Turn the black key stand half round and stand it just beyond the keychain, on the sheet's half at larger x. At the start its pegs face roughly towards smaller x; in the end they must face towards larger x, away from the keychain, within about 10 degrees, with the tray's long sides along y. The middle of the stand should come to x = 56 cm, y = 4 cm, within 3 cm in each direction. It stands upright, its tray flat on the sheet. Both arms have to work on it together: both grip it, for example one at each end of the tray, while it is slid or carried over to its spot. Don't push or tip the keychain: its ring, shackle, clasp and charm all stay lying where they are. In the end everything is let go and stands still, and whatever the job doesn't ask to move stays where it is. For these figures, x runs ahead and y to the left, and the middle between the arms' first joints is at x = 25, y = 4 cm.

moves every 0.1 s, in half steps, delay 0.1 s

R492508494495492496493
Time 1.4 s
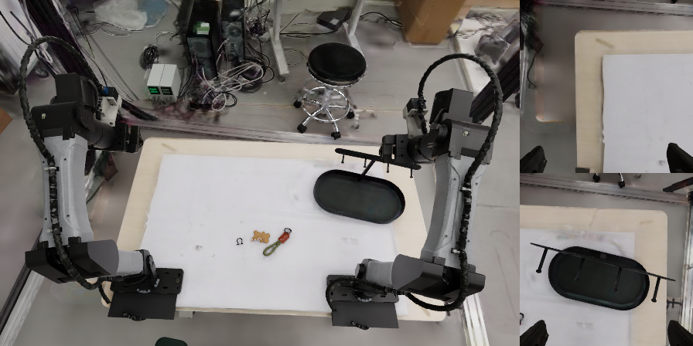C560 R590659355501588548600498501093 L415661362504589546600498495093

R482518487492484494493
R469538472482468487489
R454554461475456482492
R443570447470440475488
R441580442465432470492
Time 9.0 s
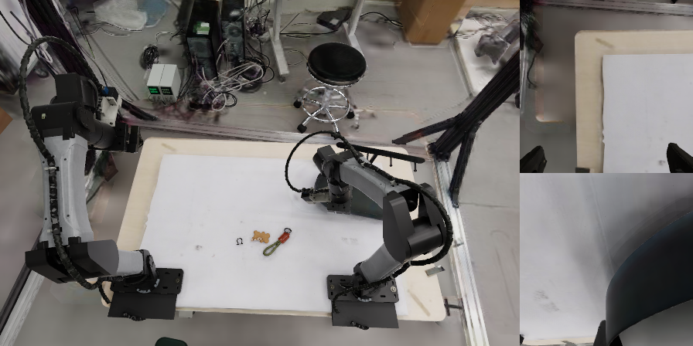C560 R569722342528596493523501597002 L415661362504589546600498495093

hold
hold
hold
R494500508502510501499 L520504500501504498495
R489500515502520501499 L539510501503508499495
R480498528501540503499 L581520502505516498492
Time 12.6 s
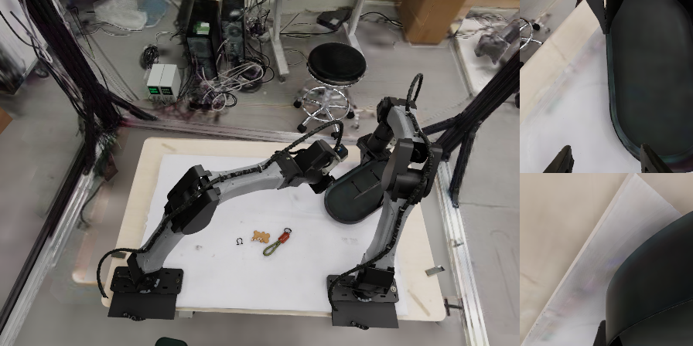C560 R591723385484598487552497415002 L557707365559573534550500413053

R473494476492502518499
R480496482494502513499
R484498486496500509499
R491498491 L499496502
R495496496
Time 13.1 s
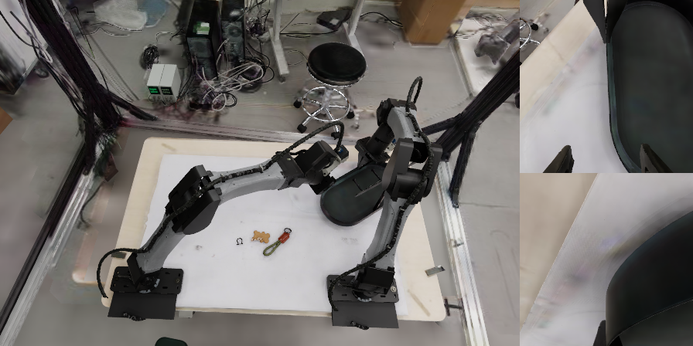C560 R587723382476595483551497414002 L557708364560573533550499413053

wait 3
R501496503
R501496503
R501496503
R501496503
R501496503
R501496503
R501496503
R501496503 L513512506
L526524510500496500500
L546546519
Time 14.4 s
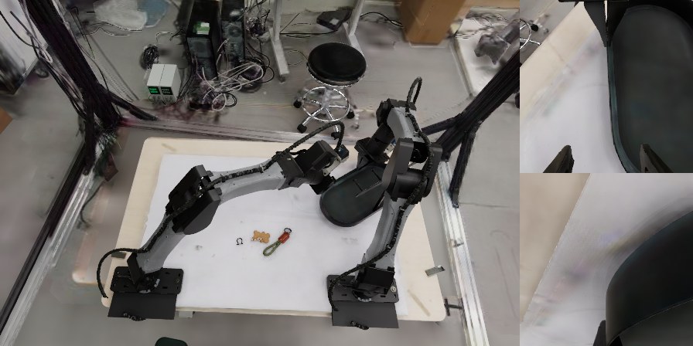C560 R587723381475595482551497414002 L558707365560572534549499413053

R501496503 L553572523499492502500
R501496503 L547580518498492504500
L536574513498492504500
L524548509499494502500
L517526510
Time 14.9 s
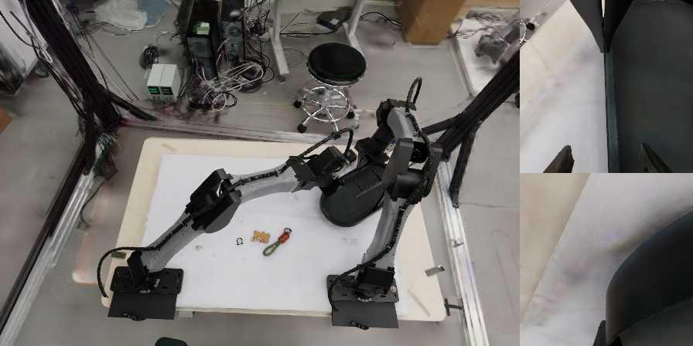C560 R587723381475595482551497414002 L567720369559573534550499414053

L510512507
L505508504
L503510504
L501512503
L501512503
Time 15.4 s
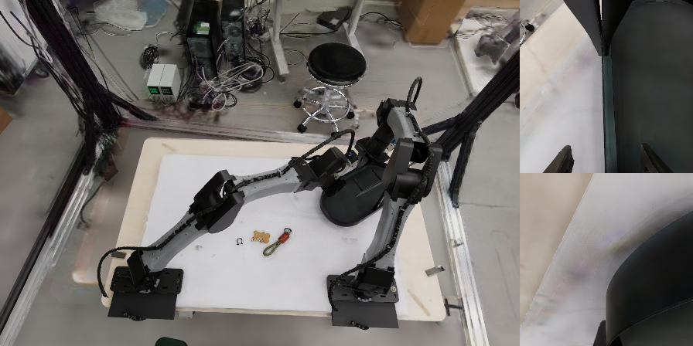C560 R587723382475595482551498414002 L569720369560572534550499414053

L499514502
L499512502
L500508500
hold
hold
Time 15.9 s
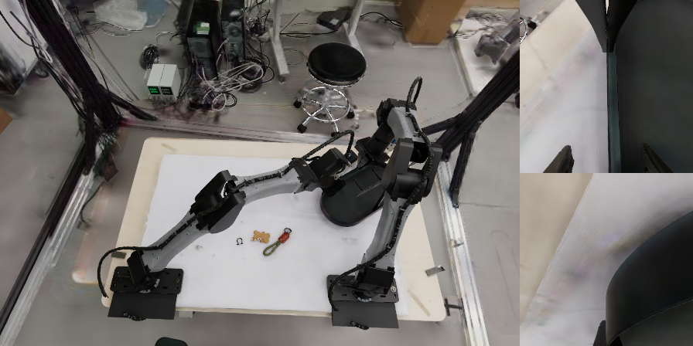C560 R587723382475595482551498414002 L569722370559573535552499415053

hold
hold
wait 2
L500498500500500500460
L500500500500500500460
L500500500500500500467
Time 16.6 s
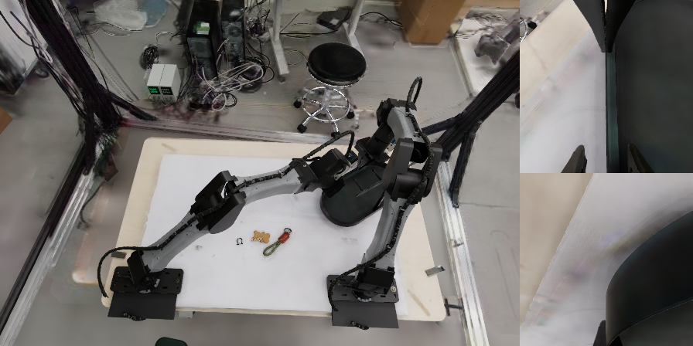C560 R587723382475595482551498414002 L569722370559573536552499415024

L500500500500500500487
hold
hold
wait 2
R487500500500504500499 L484500506502504501499
R472500502500508500499 L469500510502508501499
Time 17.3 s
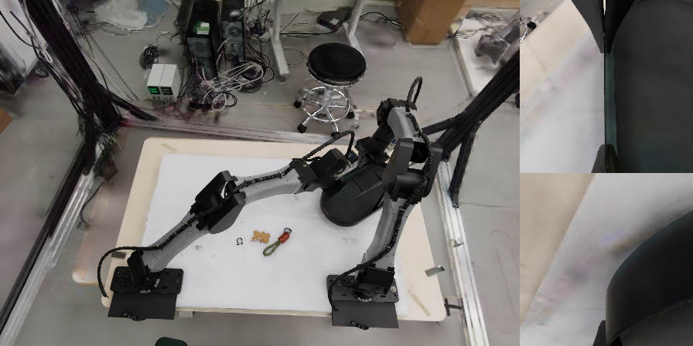C560 R587723382475595483551498414002 L569722370559572535552499415002

R447498504500518500499 L437500517502518501499
R419498504499526502499 L407496518500526504499
R391496506500534504499 L379492523499534506499
R377494508500538504499 L363490528501540507499
R366498508500540504499 L353494530502542505499
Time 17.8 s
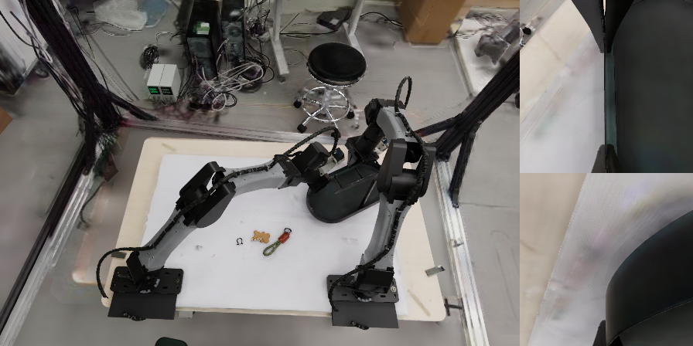C560 R577722383475596486541497409002 L557721373564571529543499410002

R362500508500540504499 L351498530500542504499
R361504503500538504499 L351500525500540504499
R360506503502536505499 L350500522500538504499
R354508500501532507499 L347500516500534504499
R349508497500528509499 L344500513498532504499
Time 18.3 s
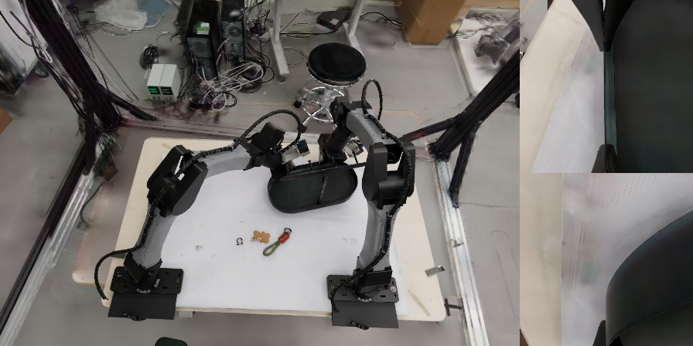C560 R550721386475597494516498401002 L528721381570571511517499401001

R346512498500524509499 L343504510498528504499
R345516500500518509499 L342508507497524505499
R358526502500512509499 L354516505497518505499
R366538503499508511499 L363526504497512507499
R393554503499504513499 L391540497496506509499
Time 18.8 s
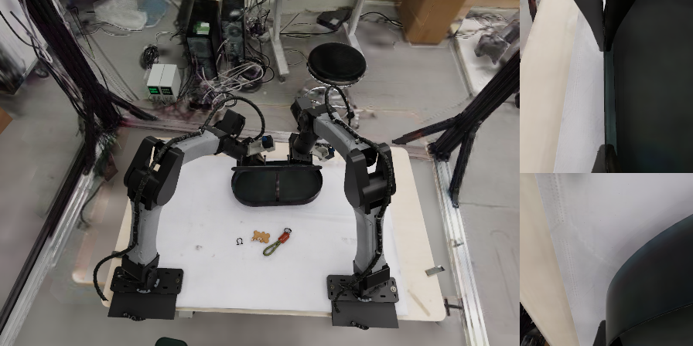C560 R528721386477597501501501400002 L506722384573569500500500400002

R415560502496500514499 L412544494496502509499
R440556505497498512499 L438540495496498509499
R455552506497496512499 L453536496496498509499
R465548508497496512499 L461532497496496509499
R469546505498494510499 L467530495495496506499
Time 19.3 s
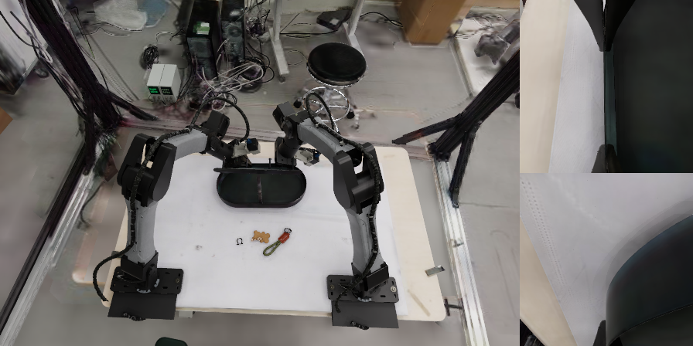C560 R518725385476597501498501400002 L496726384572569497497500400002

R471542506498494510539 L469526496495496506539
R471540506499494511539 L469524496494496508539
R472542513502494510525 L472520494495496506525
R472542527509494509500 L485514484495500502500
R474542532512494508500 L491510481493502501500
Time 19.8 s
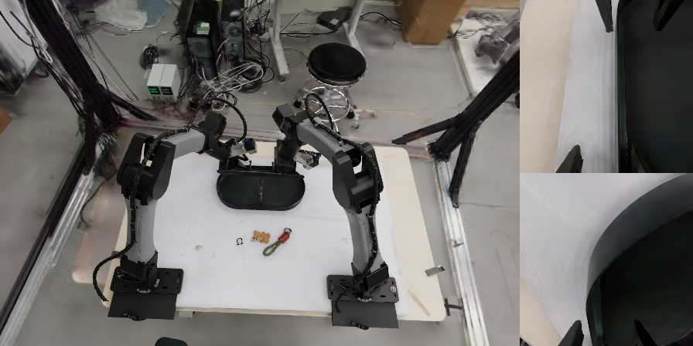C560 R517725381475597495498494400040 L493728387570572500500501400039

R477542535512496508500 L493506481494502499500
R480540533513496506500 L495500487494502499500
R486534531511496505500 L497500488
R487518527513498506500 L498496490
R487504527513498506500 L501496494
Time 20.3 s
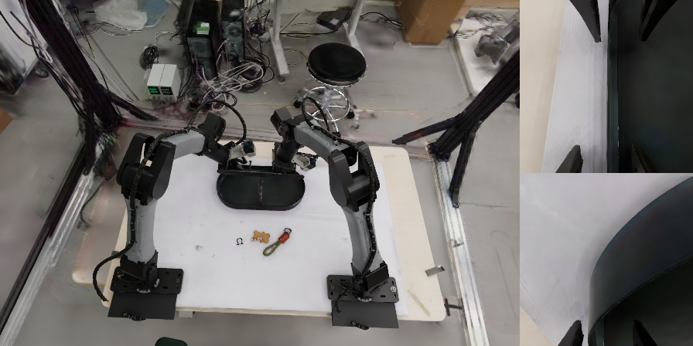C560 R516730383474596495499494400040 L492730385569573498499499400039

R491498520509498504500 L502496496
R493494514507500503500 L503494499
R497496507 L503496499
R498496504 L502496501
L502496501
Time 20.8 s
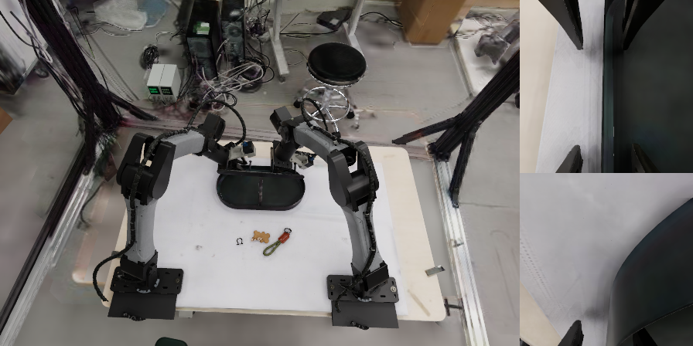C560 R514731386471596500500500400040 L492730384569572497499497400039

R503498499
R502498496
R502498496
R502498496
R504498497
hold
R501496498
R500496500
R500496500
R510470502500500500512 L488474503501500498513
R518446504500500500512 L476450504503500499513
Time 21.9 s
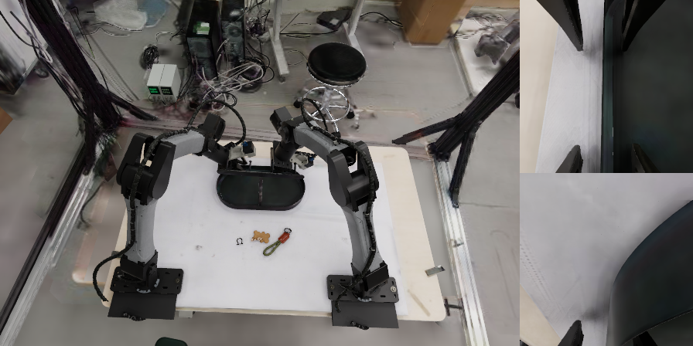C560 R514731385472596499500499400043 L492730384569572497498497400042

R553416514500500500507 L438418510503500499506
R580388527 L405388519
R598394531505500503500 L399394521
R596414525505498503500 L405420509
R557448507502494501500 L447460486496508500500
